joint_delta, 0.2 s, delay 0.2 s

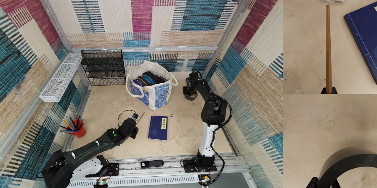R joints -4 126 111 -52 -1 -1, 521 -340 93, 41 -2 -91, -5 -100 0, 18. L joints -49 63 35 -20 -12 -13, 227 102 104, 60 -35 -72, -51 -86 0, 5. Camera -133 66 869, 65 -2 -76, -4 -100 0

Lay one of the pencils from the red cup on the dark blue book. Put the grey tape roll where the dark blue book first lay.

R494613619468501512482 L422612518617448465495
